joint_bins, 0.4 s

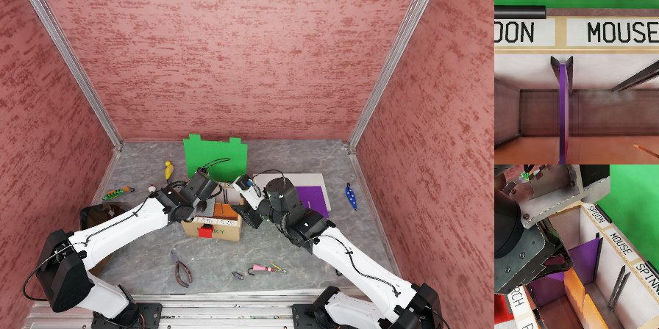R joints 39 65 55 -17 -15 -8, 259 -36 257, 50 74 -46, 84 -55 3, 40. L joints -42 88 70 -41 -18 -32, 314 82 156, 56 -10 -83, -13 -99 4, 25. Camera -117 -56 892, 63 0 -77, 0 -100 1

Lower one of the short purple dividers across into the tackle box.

130 113 79 171 204 69 114 127 126 146 104 127 127 75
